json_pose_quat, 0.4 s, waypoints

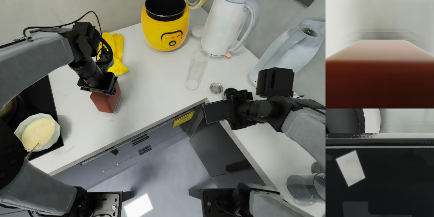R 291 -245 71, 48 11 -87, -85 -17 -49, 73. L 368 198 88, 16 -1 -99, -21 -98 -2, 60. Camera 53 0 549, 46 -2 -89, -2 -100 1
{"right": {"position": [0.291, -0.245, 0.071], "rotation": [0.202, -0.747, 0.614, -0.155], "gripper": 0.073}, "left": {"position": [0.368, 0.198, 0.088], "rotation": [0.002, -0.991, 0.106, -0.080], "gripper": 0.060}}

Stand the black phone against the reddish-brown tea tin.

{"right": {"position": [0.303, -0.184, 0.094], "rotation": [0.270, -0.743, 0.574, -0.212], "gripper": 0.060}, "left": {"position": [0.369, 0.197, 0.109], "rotation": [-0.024, -0.969, 0.217, -0.117], "gripper": 0.047}}
